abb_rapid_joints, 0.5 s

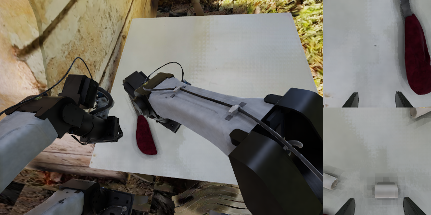R joints 52 116 85 -53 20 79, 291 49 51, 32 -13 -94, -46 -89 -3, 60. L joints 3 63 40 -56 6 -8, 194 221 78, 18 -11 -98, 17 -98 14, 46. Camera 59 -5 550, 46 17 -87, 18 -98 -9
T_ROB_R: MoveAbsJ [51.7,116.2,84.9,-53.2,19.5,78.7], vmax, fine, tool0;
T_ROB_R: g_MoveTo 60.0;
T_ROB_L: MoveAbsJ [2.9,63.2,40.0,-56.4,6.4,-8.2], vmax, fine, tool0;
T_ROB_L: g_MoveTo 45.6;

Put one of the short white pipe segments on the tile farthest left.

T_ROB_R: MoveAbsJ [51.5,118.8,80.3,-48.5,19.4,79.3], vmax, fine, tool0;
T_ROB_R: g_MoveTo 59.9;
T_ROB_L: g_MoveTo 45.9;
